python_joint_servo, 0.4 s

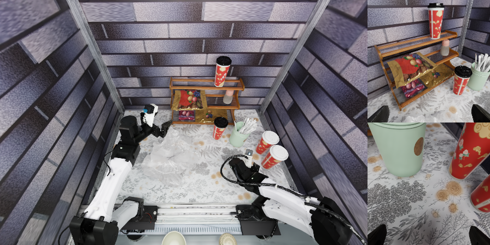R joints 37 55 17 -16 51 39, 242 -287 94, 75 -41 -52, -41 -90 12, 94. L joints -8 61 58 -6 29 3, 340 168 371, 78 -61 -13, -62 -79 0, 95. Camera -125 69 899, 64 0 -77, 0 -100 0
right.servo_j([0.651, 0.961, 0.305, -0.284, 0.889, 0.682])
right.gripper.move(0.094)
left.servo_j([-0.145, 1.060, 1.016, -0.103, 0.513, 0.057])
left.gripper.move(0.095)

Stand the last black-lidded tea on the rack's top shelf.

right.servo_j([0.774, 1.697, 0.662, 0.169, 1.218, 0.850])
